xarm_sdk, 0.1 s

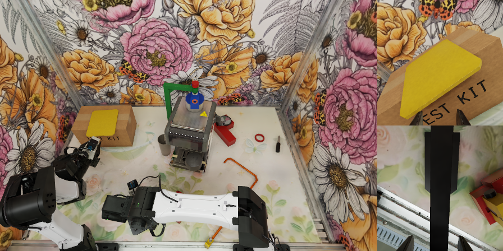R 83 90 154, 22 12 -97, 47 -88 -1, 44. L 389 357 145, 98 -14 -11, -17 -83 -53, 35. Camera -124 -52 883, 64 1 -77, 1 -100 -1
right.set_servo_cartesian([83.1, 90.2, 153.9, -179.7, -14.6, 28.3])
right.set_gripper_position(386)
left.set_servo_cartesian([388.5, 356.8, 144.8, -101.3, -57.4, -88.4])
left.set_gripper_position(305)

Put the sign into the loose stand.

left.set_servo_cartesian([392.1, 354.7, 138.6, -191.1, -83.2, 2.2])
left.set_gripper_position(309)
